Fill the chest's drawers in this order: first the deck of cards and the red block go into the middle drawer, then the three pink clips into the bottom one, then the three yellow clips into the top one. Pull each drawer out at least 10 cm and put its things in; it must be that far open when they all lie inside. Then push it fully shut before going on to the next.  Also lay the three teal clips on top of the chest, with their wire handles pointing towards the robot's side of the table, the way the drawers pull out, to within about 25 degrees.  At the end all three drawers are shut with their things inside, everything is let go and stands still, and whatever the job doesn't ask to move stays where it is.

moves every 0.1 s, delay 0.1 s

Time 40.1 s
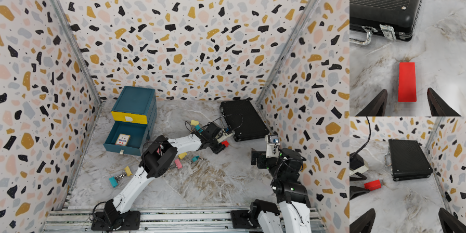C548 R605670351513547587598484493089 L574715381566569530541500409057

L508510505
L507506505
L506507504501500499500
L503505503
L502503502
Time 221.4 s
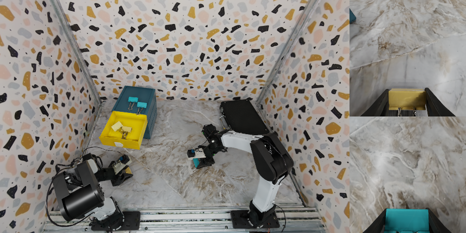C548 R533716355449585486478503598049 L449712341565565538552497415048

R481473522508515507490 L495466474497500503490
R480474523508516508490 L498468466492498499490
R480475522508518508490 L499468461490495497490
R485477519507514507490 L502476469491497497490
R484477520507515507490 L500472479493497500490
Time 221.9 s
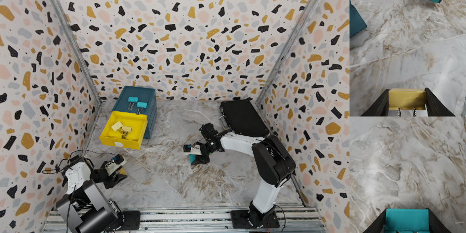C548 R527714359445583498495499600049 L445699333562567541558497418048

R483476522508517508490 L496466488494496503490
R481475521508519508490 L490459495496493506490
R479473522508519509490 L493459503495491506490
R479471525509520509490 L498462507492491504490
R479471526509521510490 L500463512491491503490
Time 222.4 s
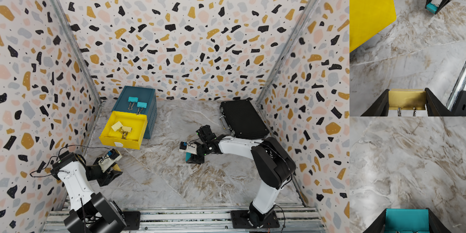C548 R521714362443581510514497599049 L443684334555571544562500422048

R480471525509521510490 L499463516491489503490
R480470526509522510490 L498464519491487503490
R480469527509522511490 L498466520490487503490
R480469526510521511490 L495467522491486504490
R481471525509520510490 L493467524493486504490
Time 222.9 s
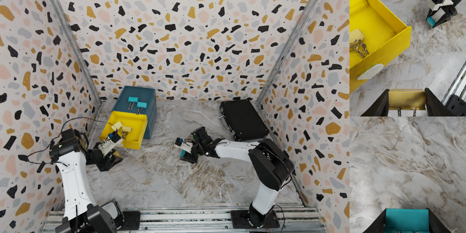C548 R515712366443578526536495593049 L445668342549576543568497427048

R482473525509520510490 L492467526495486505490
R485475523508517509490 L492475520496488505490
R485476524508517509490 L493478525498490505490
R485478524507517508490 L494480530500491505490
R482477524508518509490 L496477538502492506490
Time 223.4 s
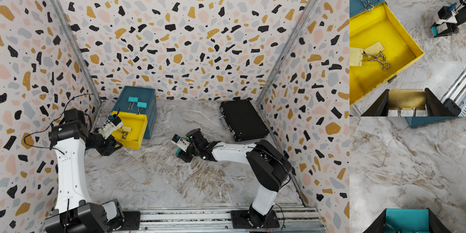C548 R511711369447575538552494585049 L445657351544579543574496433048

R483475524508515509490 L494480534504492506490
R481471526509516510490 L495487539504493506490
R480469527510517510490 L496493543504494505490
R478469527510519511490 L499497552503495505490
R481470524509516510490 L497496543504495504490
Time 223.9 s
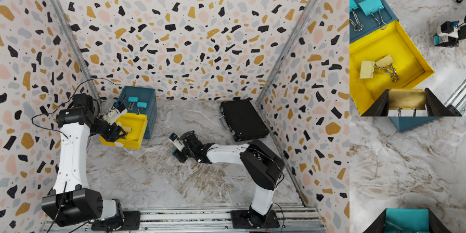C548 R506711372452573548565493576049 L448655364541581542576495435048

R481470526509518511490 L497497543506495505490
R479470528509522511490 L497498544507496505490
R480470526509519511490 L497497541507497504490
R477470526510521511490 L497503536506497504490
R478470527510524511490 L498506530506497504490
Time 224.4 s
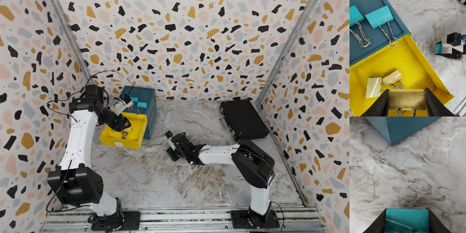C548 R499711375458570558578494563049 L449658376540582541577495436048

R473468529510525512490 L499506522506497504490
R472469526509524512490 L499508517504498503490
R483472522508519510490 L496507513503497503490
R488473521508517509490 L495503512504497503490
R491474519507515508490 L495501511504498503490
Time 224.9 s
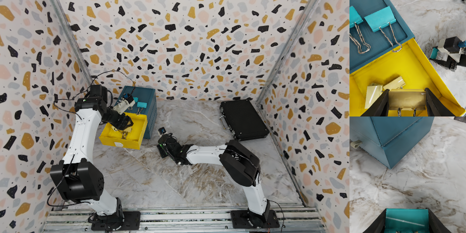C548 R490708380467563570589497545049 L451661379540582542577496436048

R489473518507512508490 L495500511504498504490
R489477515507510507490 L495499510504498504490
R492482513506508506490 L495499510504498504490
R493485512506507506490 L495499510504498503490
R494485511505506505490 L495499510504498503490
